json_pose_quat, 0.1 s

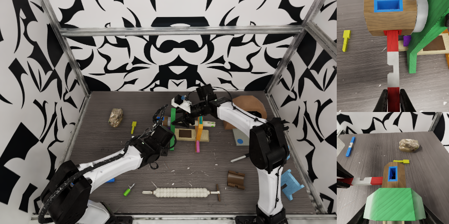R 420 32 172, 6 87 -50, 100 -6 1, 64. L 308 106 124, 64 -7 -76, -12 -99 -1, 16. Camera -126 59 882, 63 0 -78, 0 -100 0
{"right": {"position": [0.420, 0.032, 0.172], "rotation": [0.341, -0.630, -0.593, -0.368], "gripper": 0.064}, "left": {"position": [0.308, 0.106, 0.124], "rotation": [0.015, 0.937, -0.058, 0.344], "gripper": 0.016}}

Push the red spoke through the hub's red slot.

{"right": {"position": [0.420, 0.032, 0.174], "rotation": [0.339, -0.628, -0.596, -0.368], "gripper": 0.050}, "left": {"position": [0.335, 0.100, 0.143], "rotation": [0.026, 0.925, -0.044, 0.376], "gripper": 0.014}}
